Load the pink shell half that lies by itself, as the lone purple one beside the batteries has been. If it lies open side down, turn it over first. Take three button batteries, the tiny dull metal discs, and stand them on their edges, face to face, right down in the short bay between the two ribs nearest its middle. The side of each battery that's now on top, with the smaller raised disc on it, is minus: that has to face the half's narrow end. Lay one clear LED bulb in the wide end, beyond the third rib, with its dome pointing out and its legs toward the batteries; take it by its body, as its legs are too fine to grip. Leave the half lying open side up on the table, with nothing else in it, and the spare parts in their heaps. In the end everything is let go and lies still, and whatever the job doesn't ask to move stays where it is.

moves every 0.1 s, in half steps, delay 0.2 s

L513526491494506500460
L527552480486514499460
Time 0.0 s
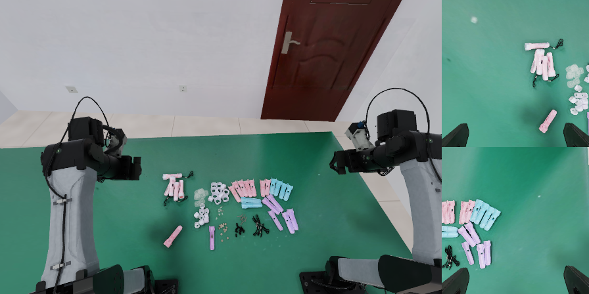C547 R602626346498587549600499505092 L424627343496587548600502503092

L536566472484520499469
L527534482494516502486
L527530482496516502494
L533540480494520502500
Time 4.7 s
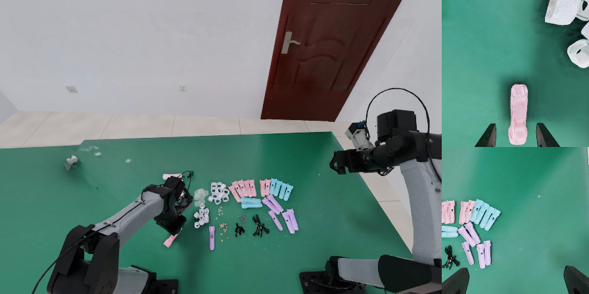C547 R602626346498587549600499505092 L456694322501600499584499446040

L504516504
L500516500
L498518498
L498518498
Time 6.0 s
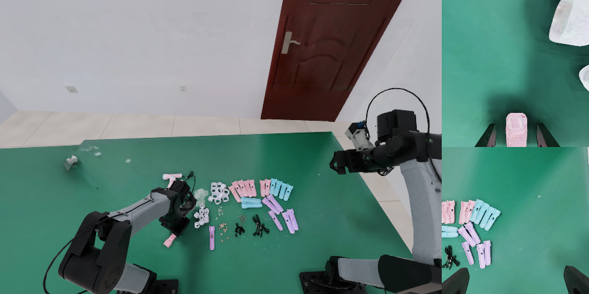C547 R602626346498587549600499505092 L457701324499600499584500445032

L498500496498500500494
L498500496498500500494
L500500496498500500494
R480510495510486501460 L504480506508500496504
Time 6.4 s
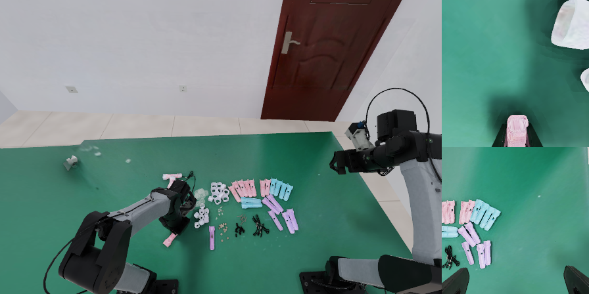C547 R602626346498587549600499505092 L457701324499600500584501445018

R458518491518472501460 L507458516521500491500
R441522484526462506469 L509438523531500488500
R429516482530454508487 L510426527535500486500
R425518479527450510494 L505424510533510482500
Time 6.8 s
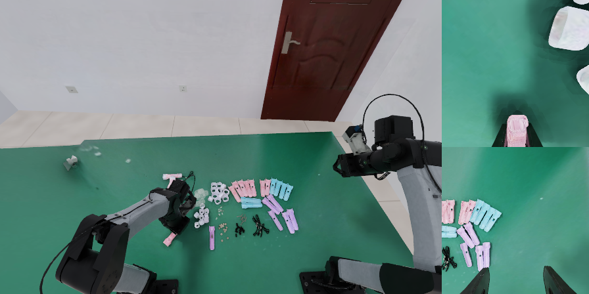C547 R600629346496585553599499510050 L458698325501600504584502445018

R421520481527448512500 L502424496531520480500
R421522483527446514500 L507420486532528476500
R419522481527446516500 L511422483530534474500
R417520481527446516500 L529430484528538470500
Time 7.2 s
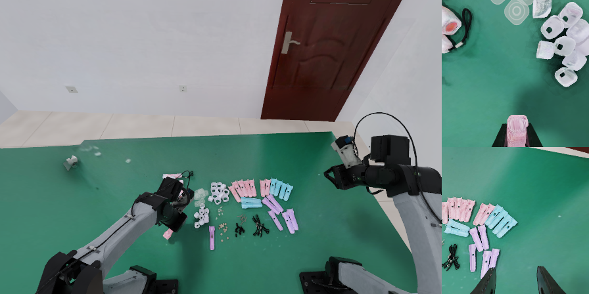C547 R591633343481575563595499531041 L459686328510597524582506443018

R417518479525446518500 L545436485526540470500
R417518477525446520500 L561444488524540467500
R417516477525446522500 L569448492524540465500
R415516475523446523500 L576452495524540463500
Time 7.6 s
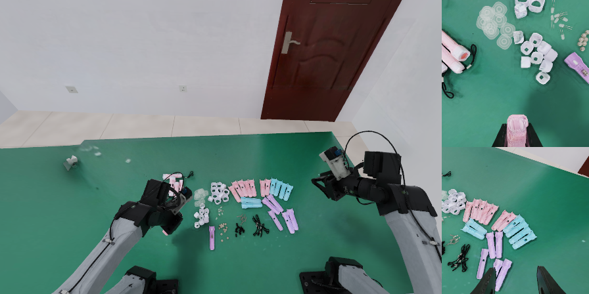C547 R581639342461565565585499552041 L462675327527589536573505432018

R417516473523446525500 L581456491522540461500
R420516469520446527500 L585456489522540461500
R420516467518446529500 L583456487521540459500
R420514465516446529500 L583456485519540459500
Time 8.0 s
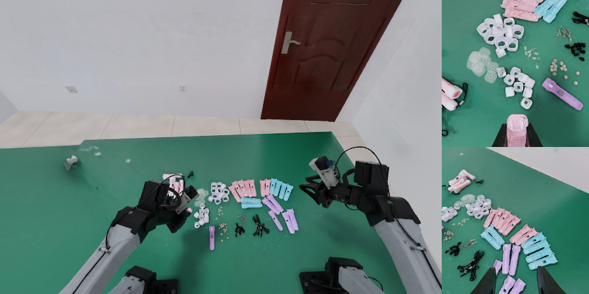C547 R571643340440552561571499571041 L473669329548577542562504422018

R420516463514446531500 L581458483515540459500
R422518463512446531500 L581460481513540459500
R426520461508446533500 L579464481509538458500
R428524460502448532500 L578466477505538458500
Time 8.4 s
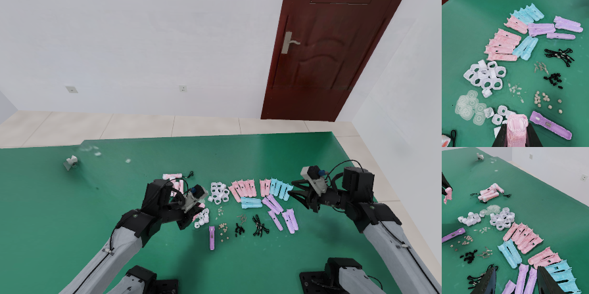C547 R561647338423538551554497584041 L483663330566562542550505414018

R430524458498448534500 L576466477503538458500
R433526456492448534500 L576466477501538458500
R435528454486448531500 L574470474497538458500
R437532454480448529500 L570472474492538459500
